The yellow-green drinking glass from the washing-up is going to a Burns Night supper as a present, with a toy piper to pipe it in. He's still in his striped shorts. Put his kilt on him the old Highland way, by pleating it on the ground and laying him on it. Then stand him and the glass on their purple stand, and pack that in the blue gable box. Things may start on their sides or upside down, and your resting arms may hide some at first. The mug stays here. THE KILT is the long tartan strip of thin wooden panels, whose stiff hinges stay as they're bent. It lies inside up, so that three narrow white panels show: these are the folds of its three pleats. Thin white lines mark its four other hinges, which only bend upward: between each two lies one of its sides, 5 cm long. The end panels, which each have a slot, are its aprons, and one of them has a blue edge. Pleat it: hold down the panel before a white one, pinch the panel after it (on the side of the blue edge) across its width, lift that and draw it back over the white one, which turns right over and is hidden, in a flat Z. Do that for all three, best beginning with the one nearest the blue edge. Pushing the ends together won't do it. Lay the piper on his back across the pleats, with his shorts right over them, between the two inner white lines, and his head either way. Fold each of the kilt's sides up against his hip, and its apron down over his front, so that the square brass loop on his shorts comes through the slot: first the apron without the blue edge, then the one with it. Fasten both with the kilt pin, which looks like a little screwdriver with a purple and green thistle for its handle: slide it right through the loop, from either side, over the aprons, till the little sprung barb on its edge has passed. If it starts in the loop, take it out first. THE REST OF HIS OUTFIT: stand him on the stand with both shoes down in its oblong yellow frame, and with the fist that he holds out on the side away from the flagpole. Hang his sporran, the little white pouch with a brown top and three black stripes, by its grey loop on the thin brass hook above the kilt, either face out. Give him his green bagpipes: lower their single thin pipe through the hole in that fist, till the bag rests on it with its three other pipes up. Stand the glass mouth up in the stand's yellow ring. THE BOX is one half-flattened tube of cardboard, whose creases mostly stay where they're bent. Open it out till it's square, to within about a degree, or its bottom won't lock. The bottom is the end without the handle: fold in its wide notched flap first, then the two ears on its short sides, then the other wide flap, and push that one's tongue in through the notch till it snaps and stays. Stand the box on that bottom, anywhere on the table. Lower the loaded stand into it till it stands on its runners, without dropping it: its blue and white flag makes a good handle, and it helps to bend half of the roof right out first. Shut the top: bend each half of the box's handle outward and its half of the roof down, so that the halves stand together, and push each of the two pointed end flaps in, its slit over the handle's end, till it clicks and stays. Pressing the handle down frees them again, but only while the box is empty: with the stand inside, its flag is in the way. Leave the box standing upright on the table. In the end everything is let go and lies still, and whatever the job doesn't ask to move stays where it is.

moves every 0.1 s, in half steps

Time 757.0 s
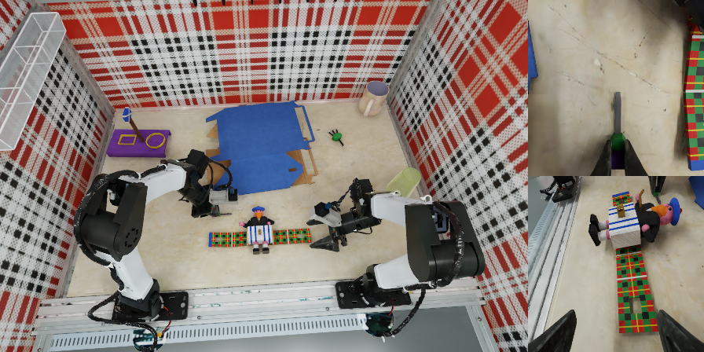C558 R533703322415552488498519598076 L462714344535593493505490401013

R500496534539490510500 L502500496
R500496536537490510500 L502500496
R500494532529494510500 L502500496
R498490530523498509500 L502500496
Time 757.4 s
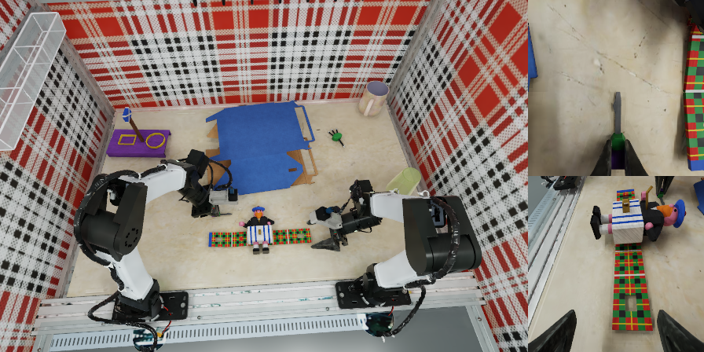C558 R534704323416552488492509599076 L462714344535593493505490401013

R494486534519500509500 L502500496
R492488534517502509500
R492488534515502509500
R492486532513502509500
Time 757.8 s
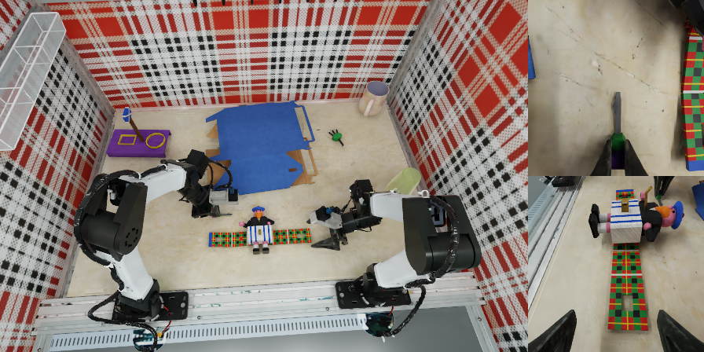C558 R534705324416552489491506599076 L462714344536593492505489401013

R492486530511504509500
R492484530513504509500
R492484530513504509500
R494484528511504509500
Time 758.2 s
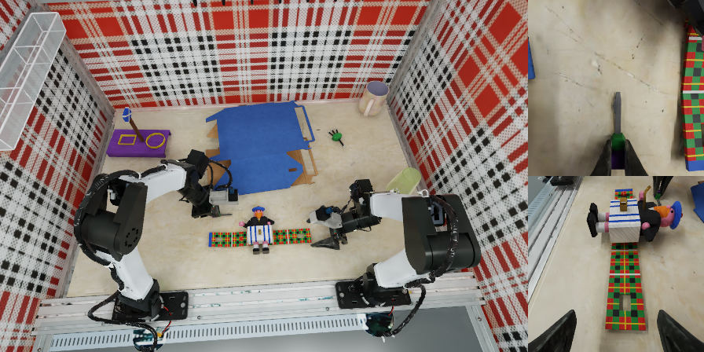C558 R534705324416553490491505599076 L462714344536593492505489401013

R494484526509504509500
R495484524509504509500
R493484524509504509500
R493484524509504509500
R493484524509504509500
R495484524509504509500
R495484524509504509500
R495484524509504509500
R493482524509504509500
R493482524509504509500
R493484522509502509500
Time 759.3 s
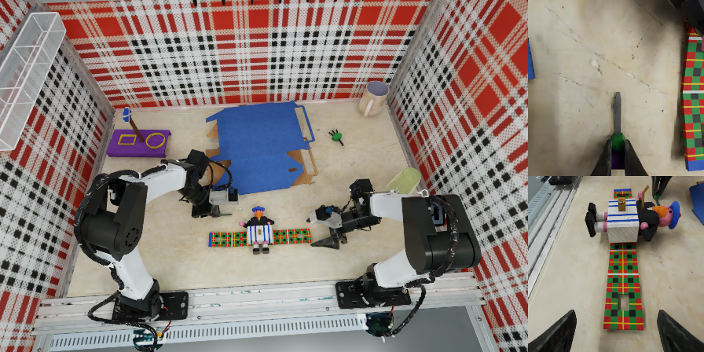C558 R534705325416553491492504600076 L462714344536593492505489401013

R495484520507502508500
R495484520507502508500
R493484520507502508500
R493484520507502508500
R493484520507502508500
R493484520507502508500
R493482520507502508500
R493482520507502508500
R495484520507502508500
R495484520507502508500 L500500500500500500524
R493484520507502508500 L500500500500500500524
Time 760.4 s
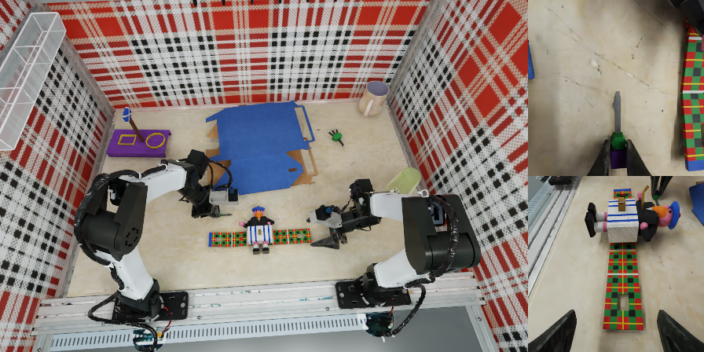C558 R534705325416553491492504600076 L462714343536593491505489401025

R493482520507502508500 L500500500500500500519
R493482520507502508500 L502498504
R493484520507502508500 L502498504
R493484520507502508500 L500498504
R493482520507502508500 L500498504
R495484520507502508500 L502498504
R495484520507502508500 L502498504
R493484520507502508500 L502498504
R493484520507502508500 L500498504
R493482520507502508500 L502498504
R493482520507502508500 L502498504
R493484520507502508500 L502498504
R495484520507502508500 L500498504
R495482520507502508500 L500498504
R493484520507502508500 L502498504
R493484520507502508500 L502498504
R493482520507502508500 L502498504
R493484520507502508500 L495468510506500498500
R493484520507502508500 L491440513508500499500
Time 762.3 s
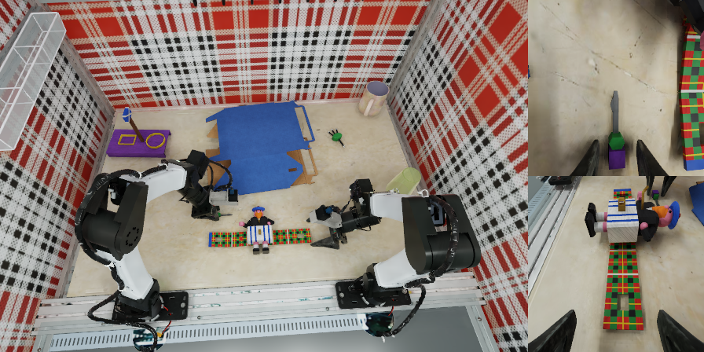C558 R534705325416553491492504600076 L462714343535593490505488401035

R495484520507502508500 L491434515508502499500
R495482520507502508500 L490436495507500490540
R493482520507502508500 L492450467501500484540
R493484520507502508500 L497462456506498470521
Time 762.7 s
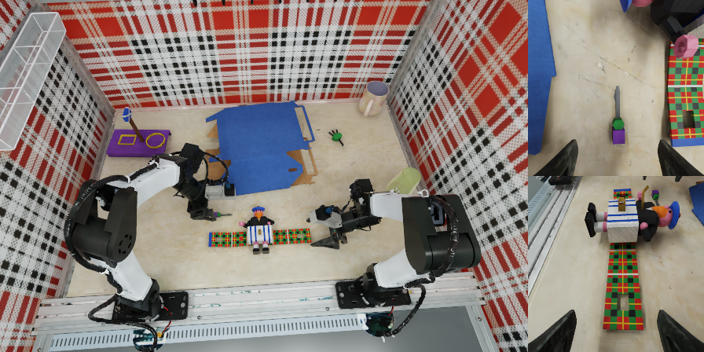C558 R534705325416553491492504600076 L461706343539592493504490401074

R493484520507502508500 L505470456513498459500
R493484520507502508500 L510474461517498453500
R493484520507502508500 L516472469521498447500
R493484520507502508500 L520472469521500445500
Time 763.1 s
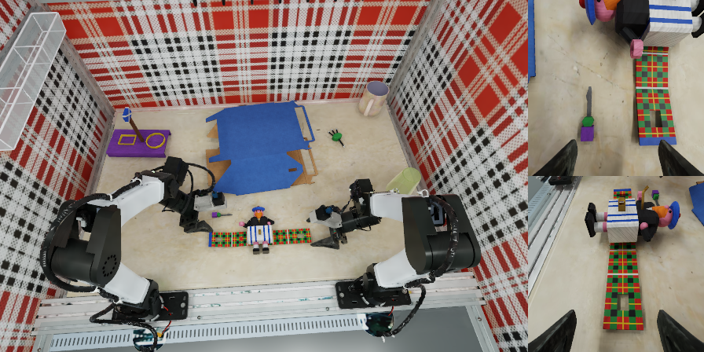C558 R534705325416553491492504600076 L460704333559581497506492400075

R495482520507502508500 L520470465521500445500
R495482520507502508500 L520470467521502447500
R493484520507502508500 L520468471521502451500
R493484518507502508500 L519470481521502457500
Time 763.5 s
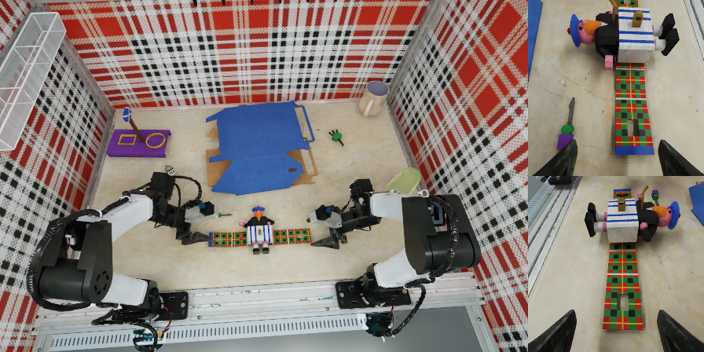C558 R534705325416553491492504600076 L461703327573568501506495400075

R493484518507502508500 L517472483518502463500
R493484518507502508500 L513476487518500467500
R493484516505502508500 L511478487516500471500
R493484516505502508500 L509478487514500473500
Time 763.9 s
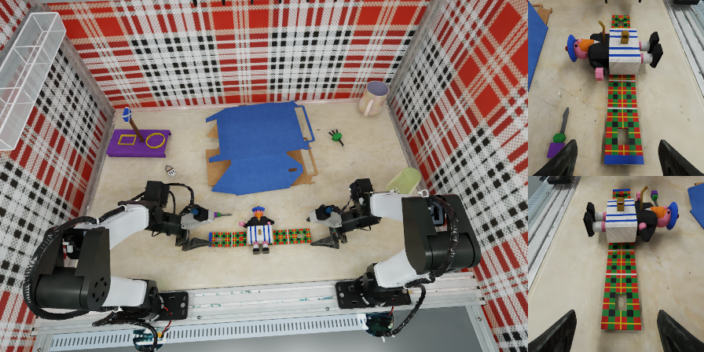C558 R534705325415553491492503600076 L462701324581558504506498400075

R493484516505502508500 L509478487514500475500
R493484516505502508500 L507480490513500479500
R493484516505502508500 L506484494511500485500
R493484516505502508500 L506486500511502489500
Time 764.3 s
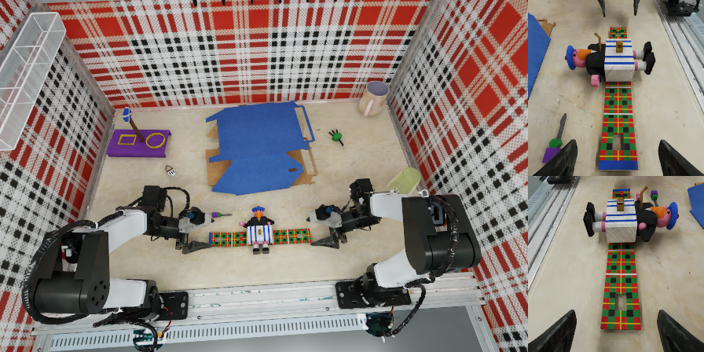C558 R534705326415553491492503600076 L463700323585552505506500400075

R493484516505502508500 L504490498504500492500
R493484514504502506500 L502494496498500496500
R495486512504502506500 L502496496
R498488508 L502496496
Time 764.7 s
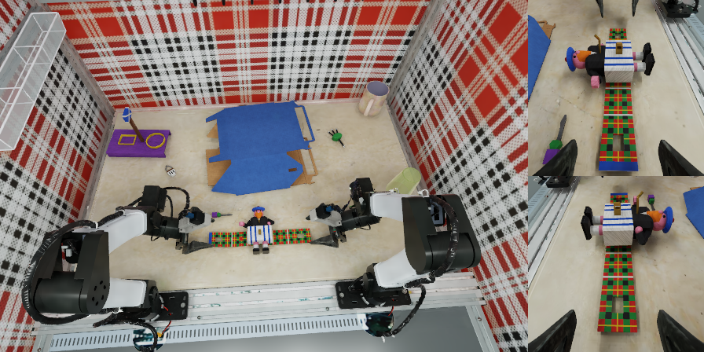C558 R533704326414551492492502600076 L463700323585552505506500400075

R498490508 L502496498
R498492506 L502494498
R498492506 L502494498
R498492506 L502494498
R498492506 L502494498
R498492506 L502494500
R498492506 L502494498
R500492506 L502494498
R500492506 L502494498
R500494504 L502494500
R498494504 L502494500
R498494504 L502494500
R500494504 L502494498
R500494504 L502496498
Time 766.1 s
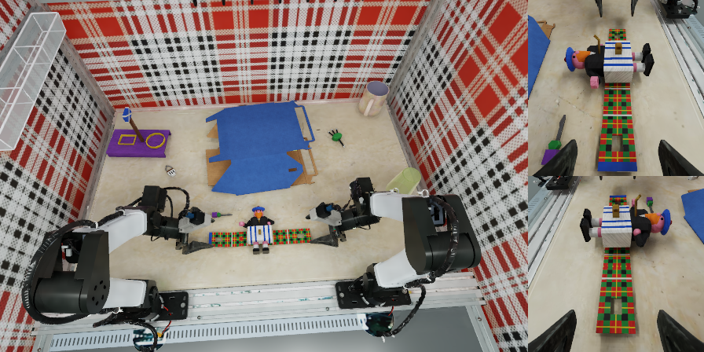C558 R533704327414550493493502600076 L463700322586551505506500400075

R500494504 L502496500
R498494504 L502496500
R498494502
R500494504
R500494504
R500494504
R500496502
R500494502
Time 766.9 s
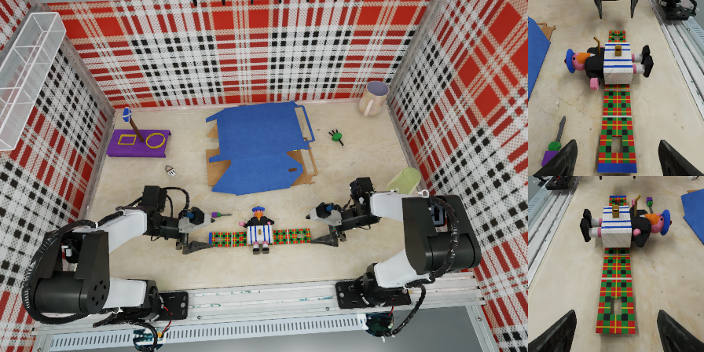C558 R533704327414550493493502600076 L463700322586551505506500400075

R498494502
R500494502
R494514494500500500500 L500518498
R491532483496500500500 L500536498500498500500
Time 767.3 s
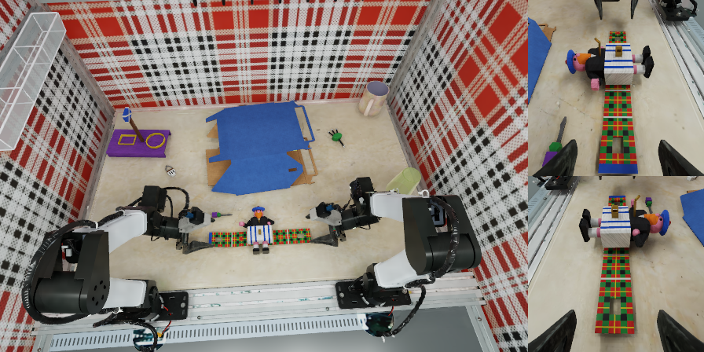C558 R533704327414550494493501600076 L463700322586550505506500400075

R495552482496502494500 L500548494500502500500
R499562484497504488500 L502552496502504502500
R502548494501504488500 L502534502506504500500
R504540502503504490500 L502530502508504500500
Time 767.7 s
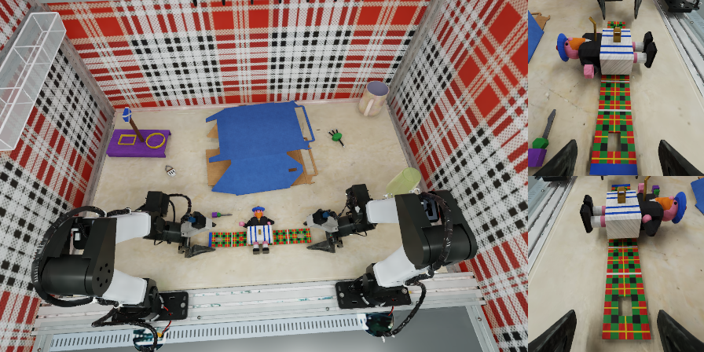C558 R532710324414551493494503600076 L463706322586550505506498400075

R504536502502502492500 L502532502508504500500
R502540496500502492500 L502536498506504502500
R502540492500500492500 L500536498
R502532492500500492500 L502524500506504502500
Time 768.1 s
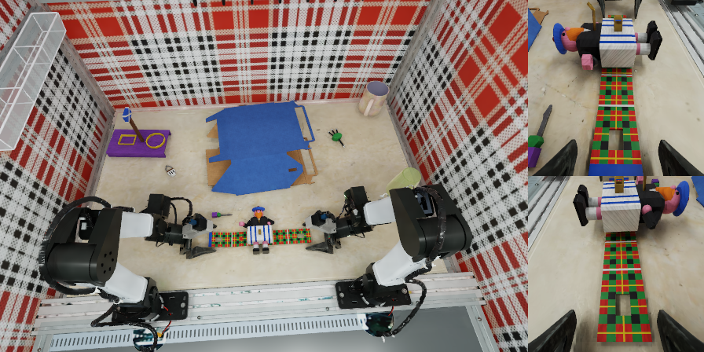C558 R531713325415552494495503600076 L463710322586550505506499400075

R504524496500500492500 L502518498
R506518494500500492500 L500512496
R504512496498500494500 L500510494500502502500
R504508496498500496500 L500510494
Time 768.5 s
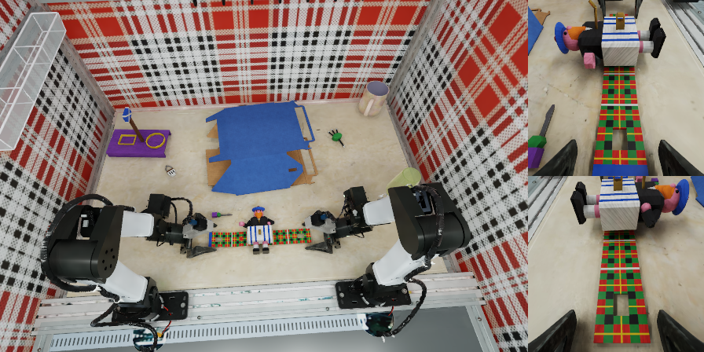C558 R531714325415552495495502600076 L463711323586550506506501400075

R502502500500500498500 L500508496
R500498502500500502500 L498508496496500502500
R500492504502500504500 L498506498
R500492504 L498506498
R498494504 L500506496
R500496502 L500506496
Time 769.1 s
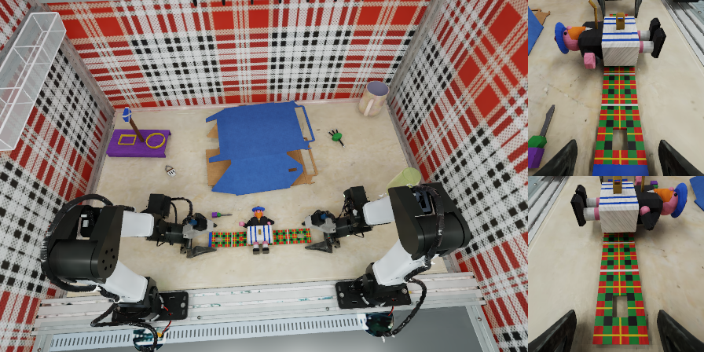C558 R531713325414551495495501600076 L463711323586550506506501400075

R500496502 L500506496
L500506496
L500506496
L500506496
L498506496
L498506496
L498506496
L500506496
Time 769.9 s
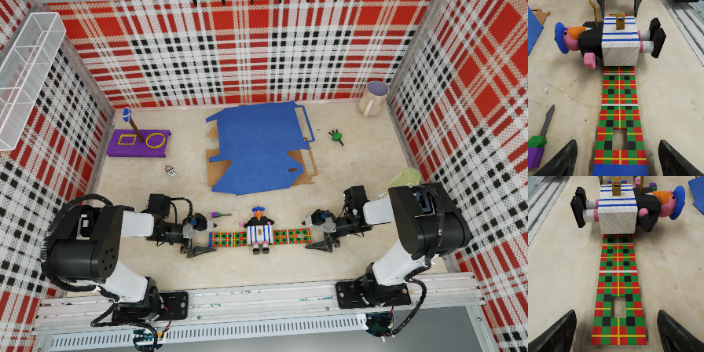C558 R531713326414550495494501600076 L463711323586550506506501400075

L500506496
L500506496
L500506496
L500504498
L500500500
R500500500500500500460 L500500500496500502460
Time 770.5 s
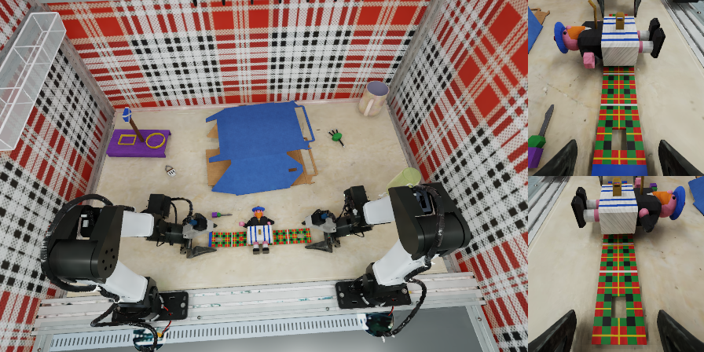C558 R531713326414550495494501600066 L463711323586550506506501400066

R500500500500500500460 L500500502498500502460
R500500500500500500473 L500500504498500502474
R500500500500500500485 L500500504498500502486
R500500500500500500486 L498500504500500502493
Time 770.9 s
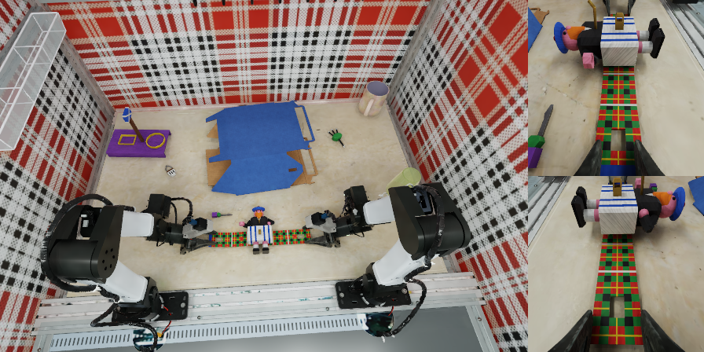C558 R531713326414550495494501600045 L463711322586550505506500400031

R500500500500500500486
hold
hold
hold
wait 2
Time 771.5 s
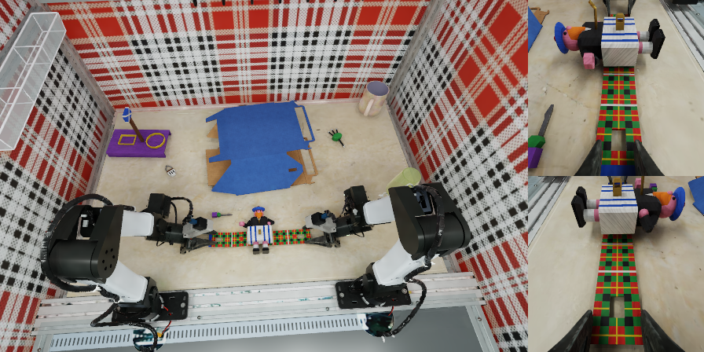C558 R531713326414550495494501600045 L463711323586550505506500400030

hold
hold
hold
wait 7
L500494502500500500540
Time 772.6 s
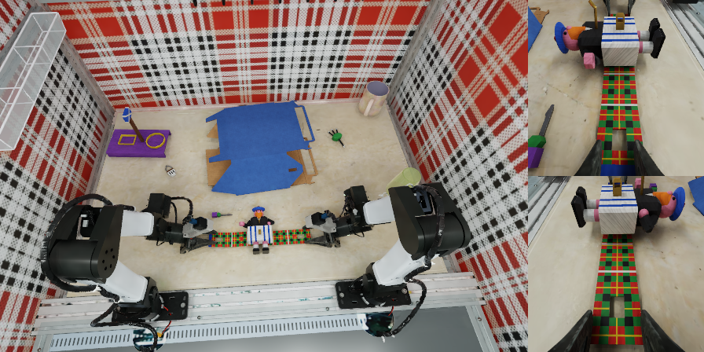C558 R531713326414550495494501600045 L463711323586550505506500400039

L500484502502500500540
L500478500502500500527
L500474498502500500507
L500482498
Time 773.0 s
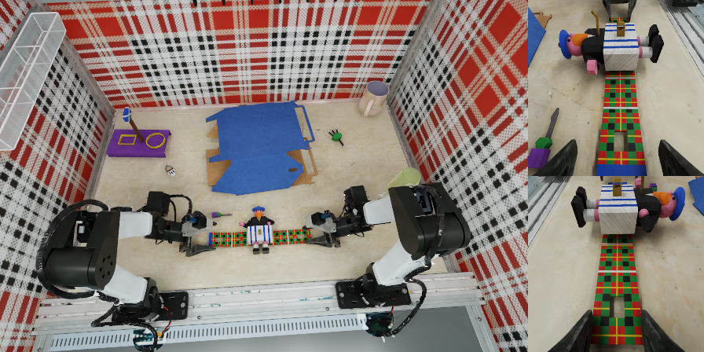C558 R531713326414550495494501600045 L463708323586550506506501400075

L500490498
L500498496
L500502494498500500500
L500500496
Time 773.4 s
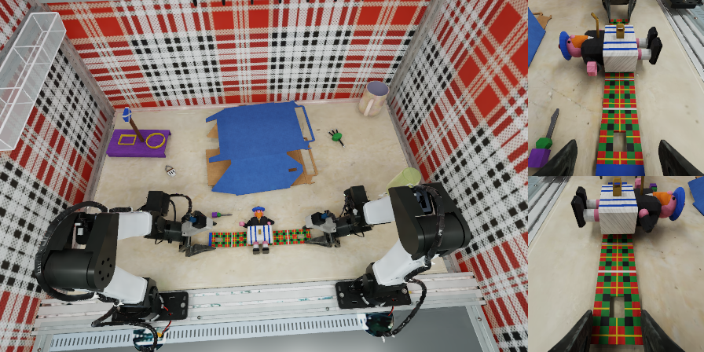C558 R531713326414550495494501600045 L463707323586550505506500400075

L500500496
hold
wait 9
L500502496
hold
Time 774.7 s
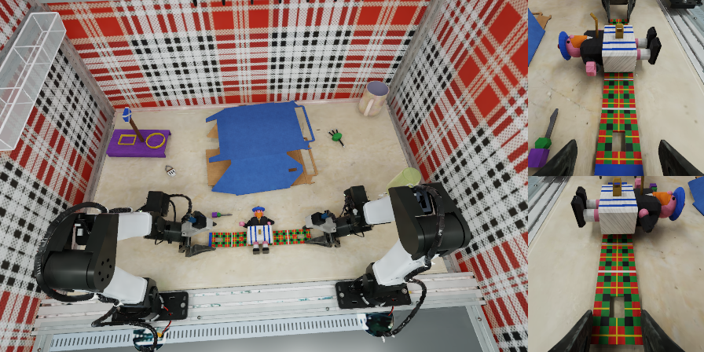C558 R531713326414550495494501600045 L463707322586550505506500400075

hold
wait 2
L500512498498498500500
L500520496
L500526496496498500500
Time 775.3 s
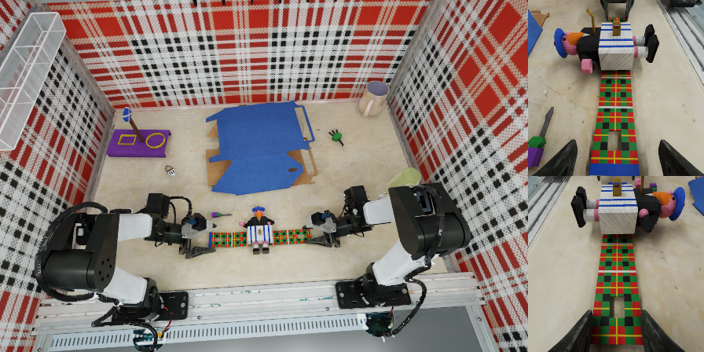C558 R531713326414550495494501600045 L463709321586550505506499400075

L500520500
L500518504
L500518506
L500522504
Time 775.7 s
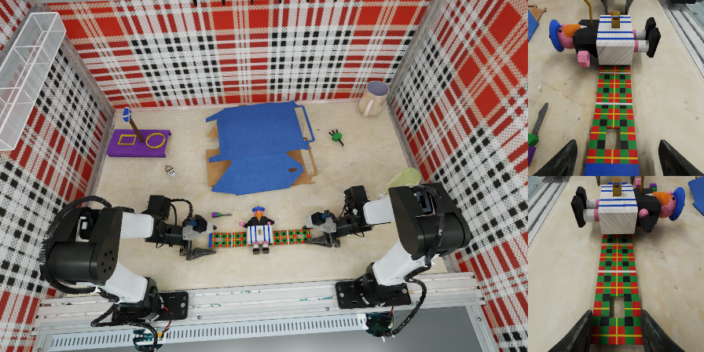C558 R531713326414550495494501600045 L463712321586550504506498400075

L500516502
L500510504
L499502510502500500500
L501498512504500500500
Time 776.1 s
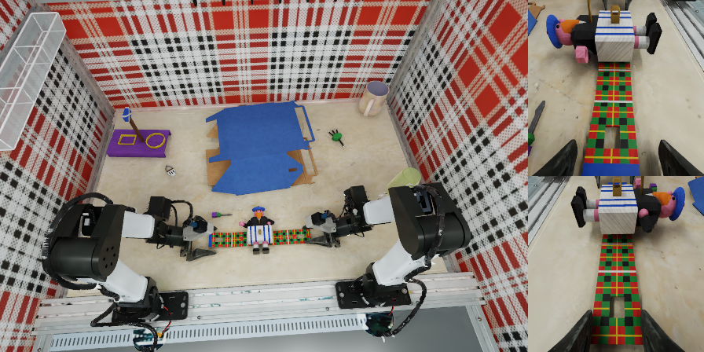C558 R531713326414550495494501600045 L463712321586550505506499400075

L501498512
L501498512
L499498512
L499498512
L499498512
L501498512
L501498512
L501498512
L499498512
L499498512
L499498512
L501498512
L501498512
L501498510
L500500508
L500500508
L500500508
L500500508
L500500508
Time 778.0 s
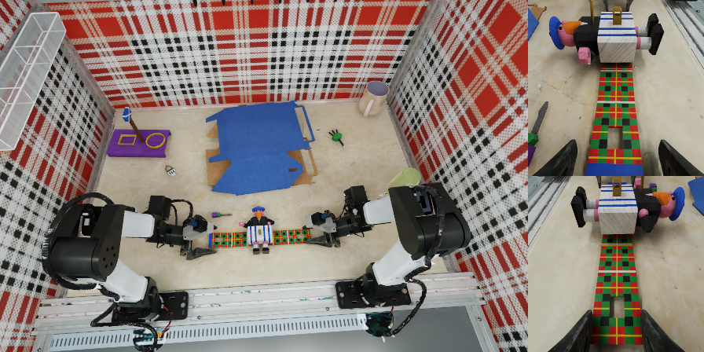C558 R531713326414550495494501600045 L463712322586550505506499400075

L500500506
L502500504
hold
L500500504
L500500504
L500500504
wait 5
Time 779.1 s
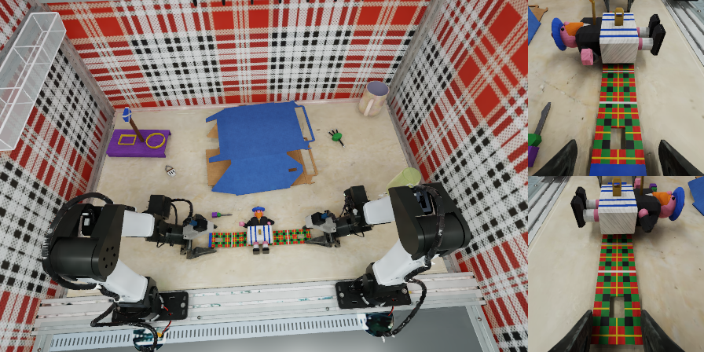C558 R531713326414550495494501600045 L463712322586550505506500400075

hold
L500502500500500500460
L500502500500500500460
L500502500498500500473
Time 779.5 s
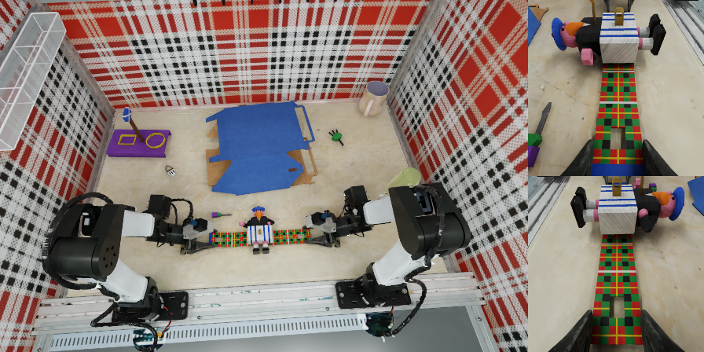C558 R531713326414550495495501600045 L463712322586550506506500400045

L500502500498500500485
L500502500500500500486
L500502500500500500486
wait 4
R498486498499500482490 L500500500
R498470494500500466490
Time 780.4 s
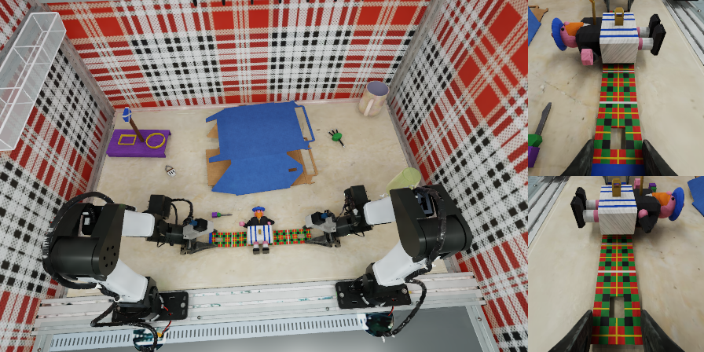C558 R531711326415553495495501600045 L463712322586550505506500400045

R499460492499500450490
R501462488497502444490
R499468488496500442490
R497474486496500440490
